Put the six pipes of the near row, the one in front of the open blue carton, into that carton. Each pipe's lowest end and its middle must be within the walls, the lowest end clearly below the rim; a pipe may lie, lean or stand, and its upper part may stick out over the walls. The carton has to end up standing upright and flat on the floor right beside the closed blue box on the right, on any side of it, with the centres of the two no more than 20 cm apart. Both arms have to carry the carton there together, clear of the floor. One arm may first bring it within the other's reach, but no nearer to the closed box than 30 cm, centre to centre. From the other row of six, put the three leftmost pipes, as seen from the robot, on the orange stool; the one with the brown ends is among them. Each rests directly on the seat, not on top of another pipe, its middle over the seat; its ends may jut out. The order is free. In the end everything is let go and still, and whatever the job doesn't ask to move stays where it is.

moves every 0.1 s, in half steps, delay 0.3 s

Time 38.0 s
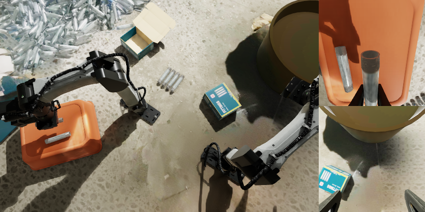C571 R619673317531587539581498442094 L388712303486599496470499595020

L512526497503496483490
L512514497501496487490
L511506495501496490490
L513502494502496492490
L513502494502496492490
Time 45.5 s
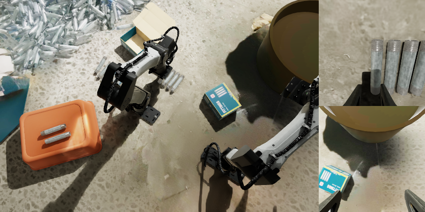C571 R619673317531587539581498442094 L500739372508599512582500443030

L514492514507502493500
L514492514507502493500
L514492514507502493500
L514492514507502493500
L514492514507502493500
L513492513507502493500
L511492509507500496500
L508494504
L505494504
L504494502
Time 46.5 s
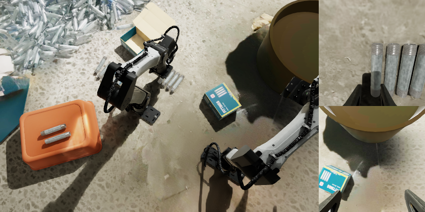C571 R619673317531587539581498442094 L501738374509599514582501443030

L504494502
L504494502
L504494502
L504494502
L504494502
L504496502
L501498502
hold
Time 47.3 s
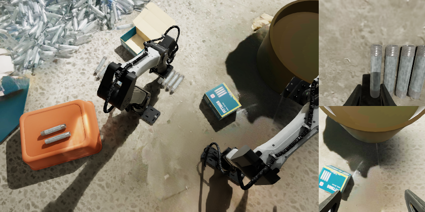C571 R619673317531587539581498442094 L502738374510598515582500443030

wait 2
L501512502492502506500
L502522503485502510500
L501532502480502513500
L496536498478500514500
L492532498480498513500
L488530501482496512500
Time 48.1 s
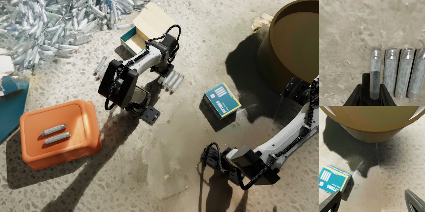C571 R619673317531587539581498442094 L502739375508599512582500443030

L486528500482496512500
L482530498482494512500
L482526498483496511500
L483522497488496511500
L487516494491498508478
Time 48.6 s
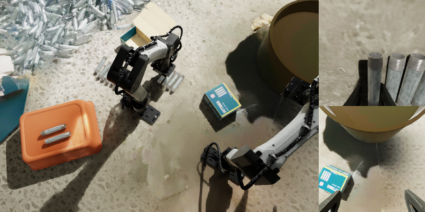C571 R619673317531587539581498442094 L503744376502600502582499443030

L486512493493500507478
L486510493493500507490
L487510492493500507489
L487510492493500507489
L482486498506498498490
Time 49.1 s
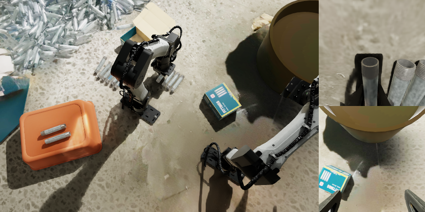C571 R619673317531587539581498442094 L502746376500600498583499445020

L479464502521498491490
L470424508543498481490
L464402507554500476490
L436396509543490488490
L413402507524480501490
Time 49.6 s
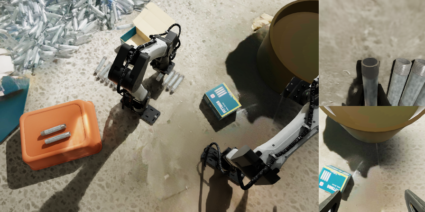C571 R619673317531587539581498442094 L502741378505600507584499446020

L385428507501458509490
L369438513494444509490
L360458502488434508490
L362468496486430504490
L369478487488428501490
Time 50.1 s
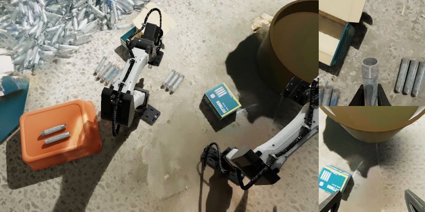C571 R619673317531587539581498442094 L488718385511592538594503465020

L371478483493426500490
L372482470496424498490
L375482464501422497490
L377490445499420496490
L382494432497420495490
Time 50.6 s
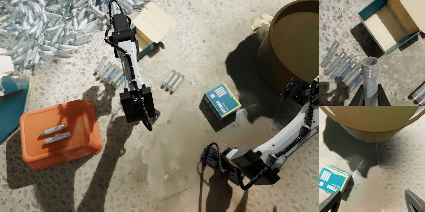C571 R619673317531587539581498442094 L460710386490593537598503518020

L386498412496420493490
L390502400493420493490
L396504387492422491490
L402506383489426488490
L406506378489430483490
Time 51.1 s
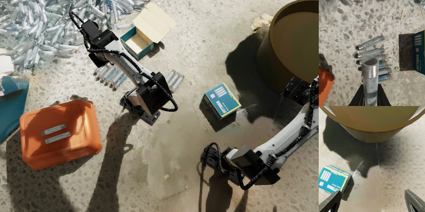C571 R619673317531587539581498442094 L433707374473592528573501569020

L411506374490434478490
L417506373492436474490
L423508371494440473490
L429508372498442475490
L432510370501440476490
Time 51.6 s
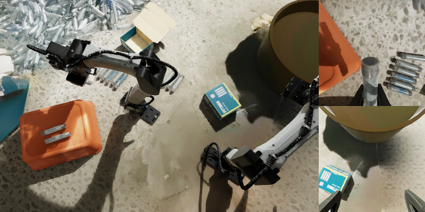C571 R619673317531587539581498442094 L409707347472596506522500598020

L435512370503440479490
L436512372506440479490
L455540400507452474490
L474566428508464466490
L504582466509480463490
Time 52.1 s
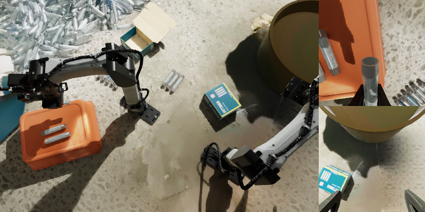C571 R619673317531587539581498442094 L389706320479598497480498598020

L517578489507490464490
L524558496507494471490
L523548499505496475490
L522538497503496479490
L521530498502498482490
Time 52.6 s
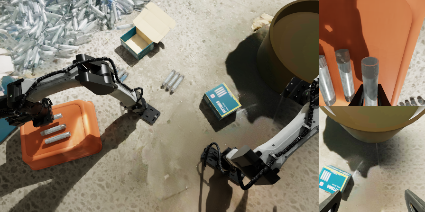C571 R619673317531587539581498442094 L383716311492600499466498594020

L522524497503498483490
L522522497502498484490
L522522497502498484490
L522522497502498484490
L522522497502498484490
L522522497502498484490
L521520498502498484490
L518514498502500489490
L512506497500500493490
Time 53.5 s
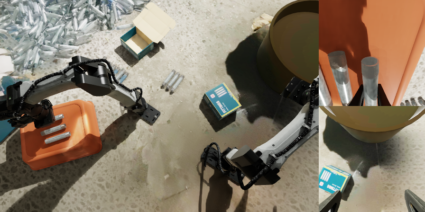C571 R619673317531587539581498442094 L384719311497600500465499594020

L508502497
L508502497
L508500497
L508502497
L508500497
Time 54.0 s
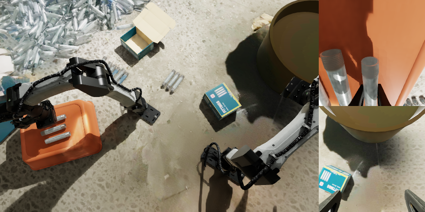C571 R619673317531587539581498442094 L385721311501600501465500594020

L506502498
L506502498
L506502498
L505500497
L505500497
L505502497
L505500497
L503500498
L503500498
L503500498499500498514
L503502498499500498510
L503502498501500497507
L503500498
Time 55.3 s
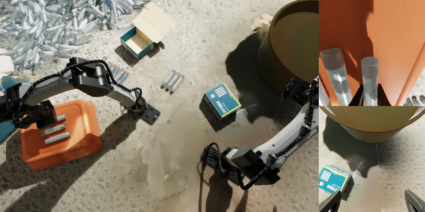C571 R619673317531587539581498442094 L386721311501600500465500594021

L503500498
hold
L501480497497500507500
L501458497497500514500
L501416502492504532500
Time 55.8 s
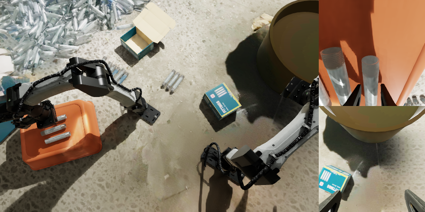C571 R619673317531587539581498442094 L386721311502600500465500594030

L501374509487510549500
L516384542485538549500
L527422573484564537500
L533474596483586521500
L529500601481596515500
L526500596482598519500
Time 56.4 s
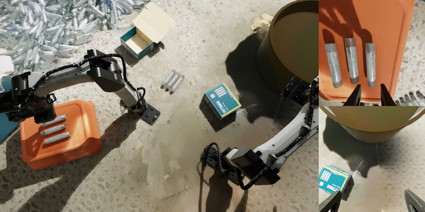C571 R619673317531587539581498442094 L389706313484599496471499596030

L525488594481598525500
L523482595482600531500
L522484598482600531500
L523488600482600531500
L523490600485598532500
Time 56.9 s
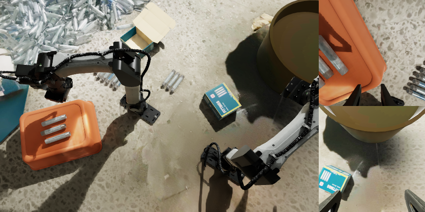C571 R619673317531587539581498442094 L400706336477597500534508594030

L523494600485598532500
L523496600488596532500
L523498603488596532500
L524500604489594531500
L525502606490592528500
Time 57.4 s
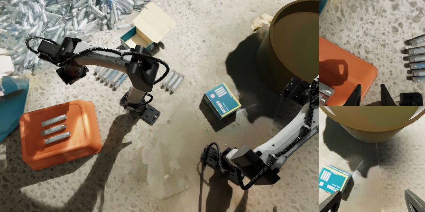C571 R619673317531587539581498442094 L408706354470595508577519561030

L525504606492592527500
L527524605488588518500
L530546605482586505500
L525592591476574492500
L518620574473560485500
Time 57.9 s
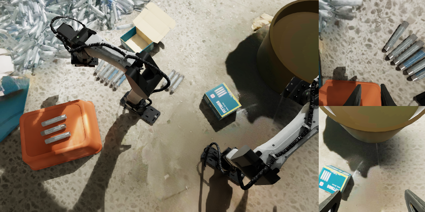C571 R619673317531587539581498442094 L417708373469593520595530505030

L507618550478540486500
L504614531481526486500
L501582519489516491500
L498556516494512494500
L499528513500510500500
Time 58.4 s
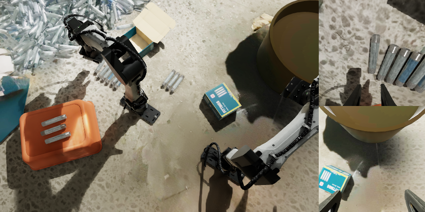C571 R619673317531587539581498442094 L423731386490599508592512463030

L501516512503508501500
L502508511504508502500
L504508509504508502500
L504508509504508502500
L506508508503508501500
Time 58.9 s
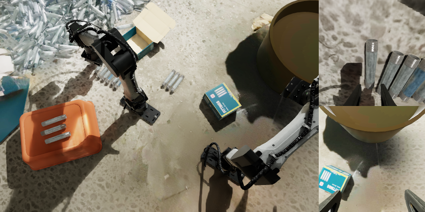C571 R619673317531587539581498442094 L422737387493600504592508462030

L504508507503508501500
L504508507503508501500
L504508507501506502500
L504508507501506502500
L504508507503506501500
L506508508503506501500
L506508508503506501500
L504508507503506501500
L504508507503506501500
L504508507503506501500
L504508507501506502500
L504508507501506502500
L506508506501506502500
L505508504
